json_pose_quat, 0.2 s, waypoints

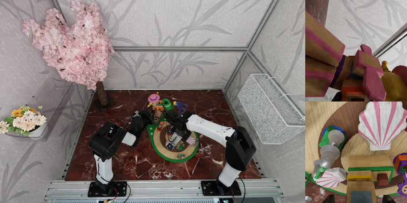R 264 -108 89, 19 -14 -97, 64 76 1, 54. L 424 64 152, 88 -47 1, 21 40 89, 31. Camera -128 68 882, 64 -1 -77, -1 -100 0
{"right": {"position": [0.264, -0.108, 0.089], "rotation": [0.113, 0.341, 0.933, -0.036], "gripper": 0.054}, "left": {"position": [0.424, 0.064, 0.152], "rotation": [0.676, 0.502, 0.495, 0.215], "gripper": 0.031}}

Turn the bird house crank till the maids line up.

{"right": {"position": [0.265, -0.109, 0.087], "rotation": [0.112, 0.345, 0.931, -0.040]}, "left": {"rotation": [0.673, 0.504, 0.497, 0.214], "gripper": 0.000}}
